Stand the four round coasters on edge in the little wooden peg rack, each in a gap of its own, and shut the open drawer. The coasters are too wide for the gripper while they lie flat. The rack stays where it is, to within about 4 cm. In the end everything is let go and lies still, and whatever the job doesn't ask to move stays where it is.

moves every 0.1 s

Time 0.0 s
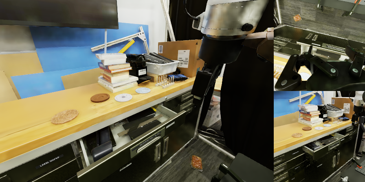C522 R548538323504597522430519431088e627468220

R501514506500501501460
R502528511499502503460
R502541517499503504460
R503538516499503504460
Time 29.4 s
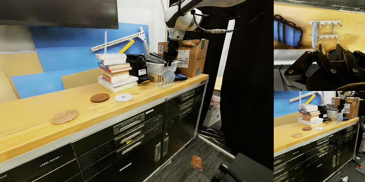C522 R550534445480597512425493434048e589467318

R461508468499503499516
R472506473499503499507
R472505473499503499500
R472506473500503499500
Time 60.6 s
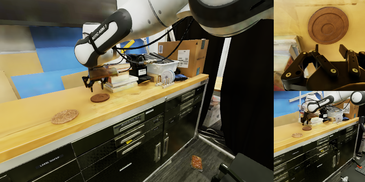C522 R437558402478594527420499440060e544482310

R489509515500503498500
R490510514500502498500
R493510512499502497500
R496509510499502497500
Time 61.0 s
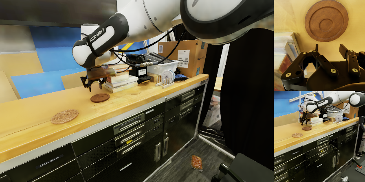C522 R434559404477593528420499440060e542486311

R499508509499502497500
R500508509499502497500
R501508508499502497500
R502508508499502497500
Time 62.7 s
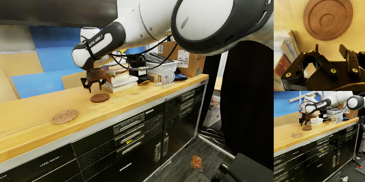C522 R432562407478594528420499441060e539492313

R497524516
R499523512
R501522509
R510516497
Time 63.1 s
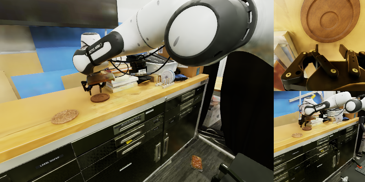C522 R431567408479594527419499441060e538497315

R518512487
R525509477
R533506468
R540503462499502497500
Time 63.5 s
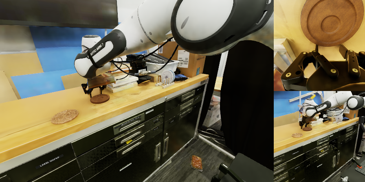C522 R433569404478593528420499440060e540490312

R543502458499502497500
R544502457499502497500
R544503457499502498500
R543503457499502498500
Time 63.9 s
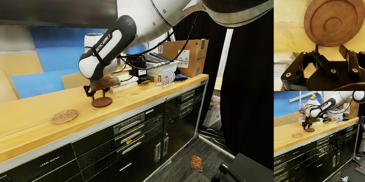C522 R441569393478594527420499440060e547476307

R542502458
R540502458
R538501459
R532501467
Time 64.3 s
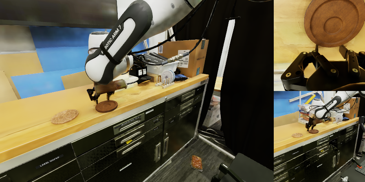C522 R451569382479594527420499440060e553467300

R525500476
R518500485
R512500492
R507501496
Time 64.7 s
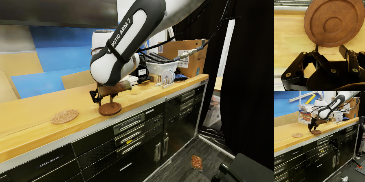C522 R456569376479594526420499440060e557462296

R503501499
R500488502
R498475504
R503469499497501507500
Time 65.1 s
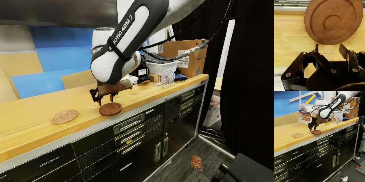C522 R456566376478594527419498441060e559461295

R509468492493501514500
R519472485489500519500
R528477481488499522500
R535482478488499523527
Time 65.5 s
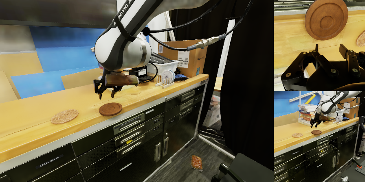C522 R460558373460590518421476444061e567456291

R535485477489499522527
R527489481493499517525
R525491480493499517516
R524492479491500520507
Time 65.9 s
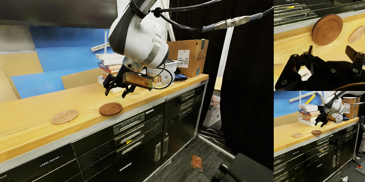C522 R471556368443582510427455449087e575451285

R524495477489500523500
R524496477488500525500
R519497479487501526500
R514497481488501527500
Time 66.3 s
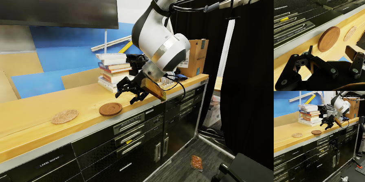C522 R481559362427568504436434460087e580449280

R508498484488502528500
R503500488488503528500
R496501492489505528500
R490502497490506529500
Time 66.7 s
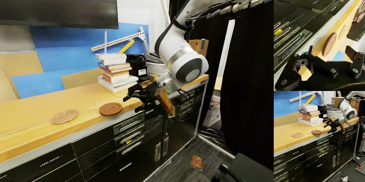C522 R487563356413550501451416474087e582449282

R482504502490507529500
R477506507490508529500
R471505512491509529500
R466504516491509530500
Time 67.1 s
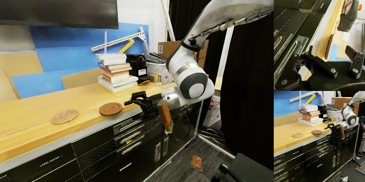C522 R485568353405529505470405489087e580452290

R463499519493509527500
R464496521495508524500
R466491523497508521500
R467488523498506518500
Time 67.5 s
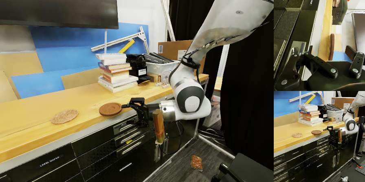C522 R480571354402513512487401499087e577456300

R471486522500504515500
R472485521501503512468
R473485520502503511468
R473484519502502510470
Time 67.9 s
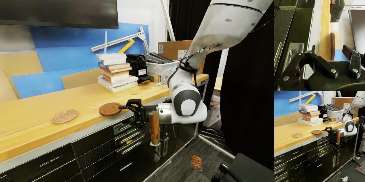C522 R476571355401509514491400502070e575459303

R472484518502502510480
R473485518502502509490
R476486517502502509500
R479486516502501508500
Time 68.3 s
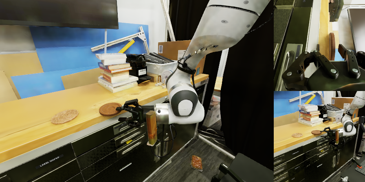C522 R474571356401507514493400503055e575459304

R480486515503501508500
R481486515503501508500
R481486515503501508500
R481486515503501508500
R481486515503501508500
R481485515503501508500
R481485515503501508500
R482485515502501508500
R482485515502501508500
R482485515502501508500
R482485515502501508500
R500500500500500500500
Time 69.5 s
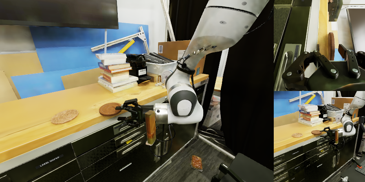C522 R473570356401506515494400502055e574460305

R500500500500500500500
R502501499
hold
R500498502
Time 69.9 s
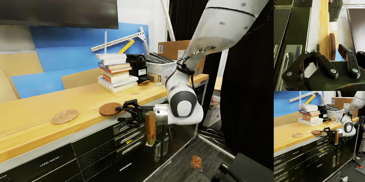C522 R473571356401506515494400503055e574460305

R500497502
R497494506502500502500
R493491510502501503500
R490487513503501505500
R486485516504501507500
R488488514503501506500
R491493511502501504500
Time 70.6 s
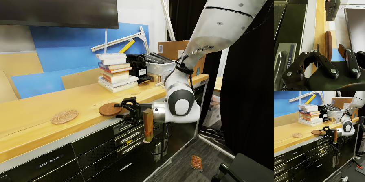C522 R471568358401503515497400501055e574460305

R494496507501501503500
R495496506501501503500
R495496505501501503500
R495495505501501503500
R495495505502501503500
R496495505502501503500
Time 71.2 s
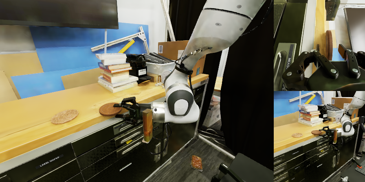C522 R471568359401502515498400500055e574461306

R496495505
R496496505
R496496505
R496496505
R496495505
R496495505501500502460
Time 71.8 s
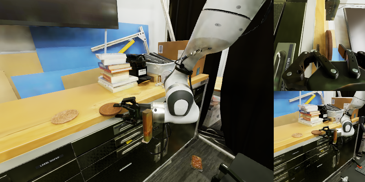C522 R471568359401502516498400500054e574461306

R496496504501500502460
R497497504500500502460
R497497503500500502460
R497498503500500502466
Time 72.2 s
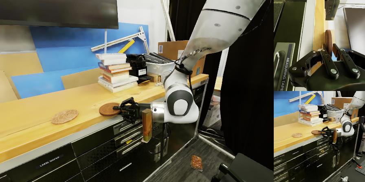C522 R470568359401501516499400500020e574461306

R498497503500500502476
R498497503500500501485
R498497503500500501488
R498497503500500501488
R498497503500500501488
R498497503
R498497503
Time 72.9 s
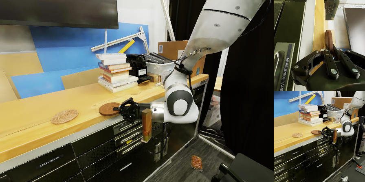C522 R470567359401501516499400500012e574461307

R498498503
R499499502
R499485504502496496490
R499471507504492491490
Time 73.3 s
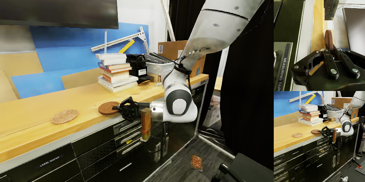C522 R469566360401501515499400498012e574461306

R500462512506486485490
R503455516507483480490
R508453523509483478490
R512455527510484477490
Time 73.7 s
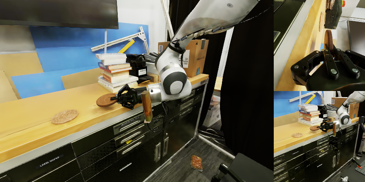C522 R468555365401516498485402489012e576457300

R518460533510485477490
R521465537511485477490
R525471540510487478490
R527475541510490480490
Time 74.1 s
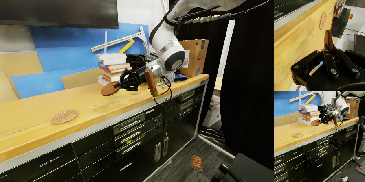C522 R473544375408536485468409473012e579454296

R526480537509492482490
R528482535508493484490
R529482534508493484490
R532482535508492485490
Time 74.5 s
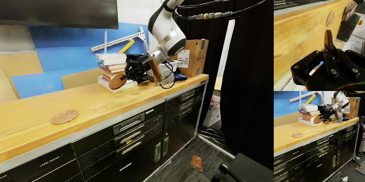C522 R480538385416552483457418461012e580454297

R525487528505494488490
R526488528505495489490
R529490529505495488490
R534489532506495486490
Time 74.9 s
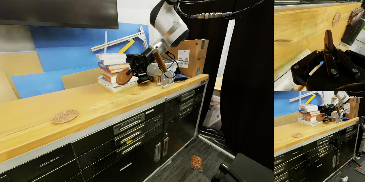C522 R488533393423561482452426453012e581455299

R528490528505496489490
R530489529505497489490
R533490529505497488490
R538489532506497486490
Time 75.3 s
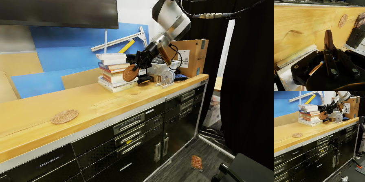C522 R496530401430570483447434446012e581456301

R531491527505498488490
R533490527505499488490
R535491528506499488490
R540491531506499486490
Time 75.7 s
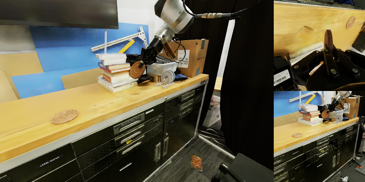C522 R505527408438577487442444441012e582457303

R534492526505500488490
R535492526505500488490
R537493527506500487490
R542493529507501485490
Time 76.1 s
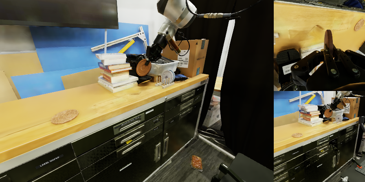C522 R515525415446584491438454437012e582458305

R535493525505501488490
R536493525505502487490
R539494526506502486490
R541495527507502485490
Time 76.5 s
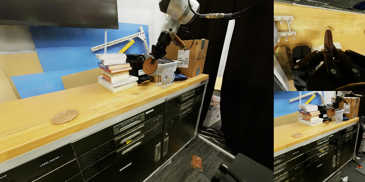C522 R525524422456590497433465434012e583459307

R544495529507503483490
R545495529508504481490
R539496526507504483490
R539497526507504482490
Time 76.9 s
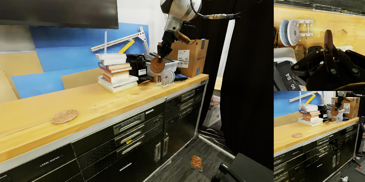C522 R537524429470595504428480433012e583460308

R537499527507504482490
R532499525507504483490
R526503522505504488490
R521505520504503492490
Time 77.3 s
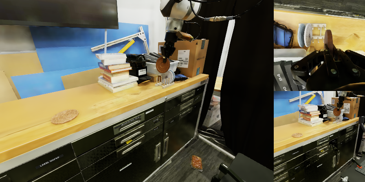C522 R546525434482598508426492434012e582462310

R519506519504503495490
R517505518504502496490
R515503517504502496490
R511503514504501496490
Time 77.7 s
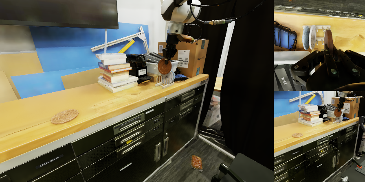C522 R549528436484598508424492435012e582463312

R509503512504500497490
R507504511504500497490
R507505510504500497490
R507505509504500497490
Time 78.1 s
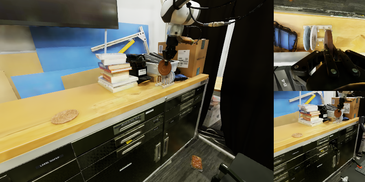C522 R549530437484598508424493436012e582464313

R507503508504500497490
R507500507504500497490
R507498506504500497490
R508497506504500497490
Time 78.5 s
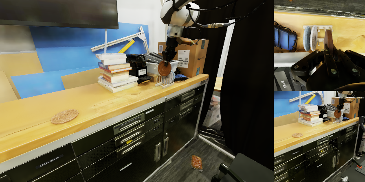C522 R549532438484598508424493436012e582464314

R508497506504500497490
R508497506504500497490
R507497506504500497490
R507497506504500497490
R506498504504500498490
R505498503503500498490
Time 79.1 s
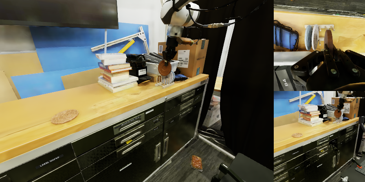C522 R549531439485598509424494436012e582464314

R505498502503500498490
R505498501502500498490
R505498501502500498490
R505498501502500498490
R505498501502500498490
R505498501502500498490
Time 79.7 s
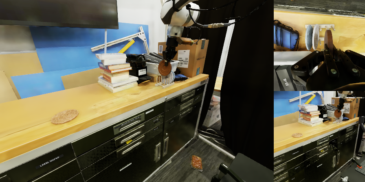C522 R550531439485598510424495436012e582464314

R504499501
R503499499
R501499498
R500499497
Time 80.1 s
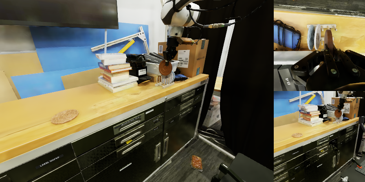C522 R551531440486598511423496436012e582464314

R500499497
R500499497
R500499497
R500498497
R499498497
R499498497
R500498497
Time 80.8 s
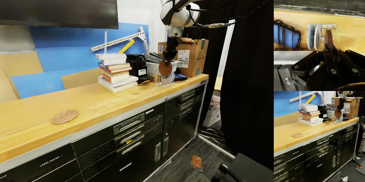C522 R551531440486598511424496436012e582464314

R500499497
R501499497
R500503498
R499507498
R498511498
R497514498
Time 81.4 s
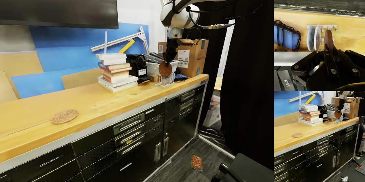C522 R551533440486598511423497436012e582464313

R498517499
R498519499
R499520499
R499521499
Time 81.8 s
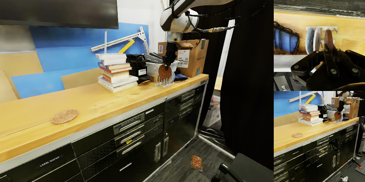C522 R550539439487598511423497436012e581464313

R498522500
R497522500
R497519501
R497515502
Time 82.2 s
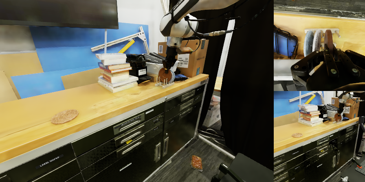C522 R551545439487599511423497436012e581464313

R497510502500500501514
R497506503500500501508
R497503503500500501508
R496503503
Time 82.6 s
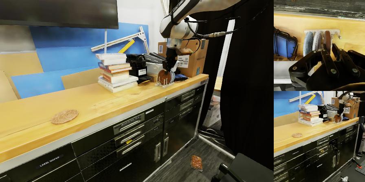C522 R551546439487599511423497436021e581464313

R499488499
R503472496
R502461490500499501500
R501454485
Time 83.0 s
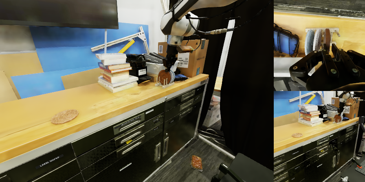C522 R551540438486598513423498436020e582463311

R487466477499495501540
R474481472498492501540
R466495470498491500538
R461506468497490500529
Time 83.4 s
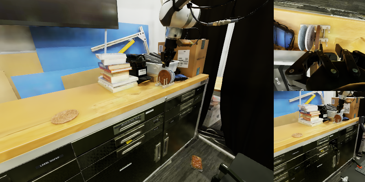C522 R544533433485598513428498431045e582459307

R460509468498490501520
R460509469499490501511
R470506477500492501500
R470505477500492501500
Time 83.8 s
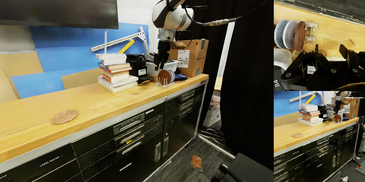C522 R533536425483598510435496425061e580458304

R468505477501492502500
R463505475501491502500
R469504478501493502500
R468504477500492502500
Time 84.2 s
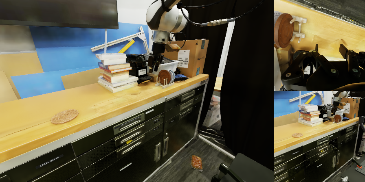C522 R523538419481598509441496419061e579457301

R467504477500492502500
R462505475501491502500
R469503480501493502500
R467504479500492502500
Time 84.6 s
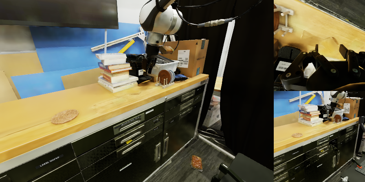C522 R513540412480598508448497415061e577456299

R466504478500492502500
R462504476500491503500
R468503481500493503500
R467503480500492503500
